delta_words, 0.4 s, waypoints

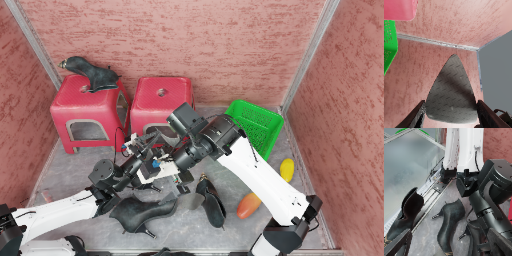R -92 536 250, -72 63 -30, -53 -21 82, 93. L -88 570 411, 70 -25 66, -35 -94 2, 65. Camera 891, 1 78 63, 100 -1 0

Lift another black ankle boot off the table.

R down 98 near 78 tipnear 5 cw 12 tipright 29 open 1 L up 1 tipaway 1 close 5
